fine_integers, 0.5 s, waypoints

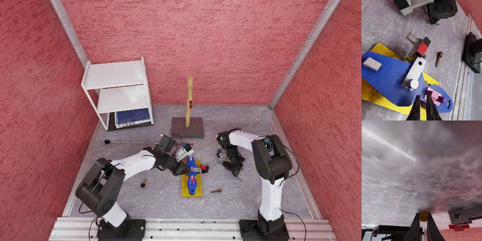R 252 -234 14, -36 -27 -90, 59 -80 0, 10. L 230 20 96, -7 -76 -65, -75 -39 54, 8. Camera -116 57 901, 63 0 -77, 1 -100 1
25192,-23403,1391,27783,9124,-6504,980,22955,1995,9583,20854,-9769,3601,846

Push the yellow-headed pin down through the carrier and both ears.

24962,-21204,6904,27088,9120,-4270,56,22955,2176,8310,20888,-9744,3709,872
